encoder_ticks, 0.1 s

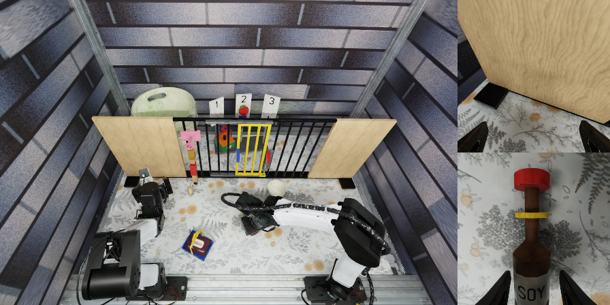R joints 56 100 61 -38 9 32, 214 -32 28, 23 10 -97, 38 -92 0, 53. L joints 4 76 19 36 -16 -8, 359 376 108, 87 33 -35, 37 -93 3, 95. Camera -128 70 886, 64 -1 -77, 0 -100 1
2688,3181,2736,1613,2146,2415,53,2096,2916,2267,2457,1871,1955,95

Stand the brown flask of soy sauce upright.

2668,3224,2803,1531,2106,2401,54,2096,2916,2267,2457,1871,1955,95
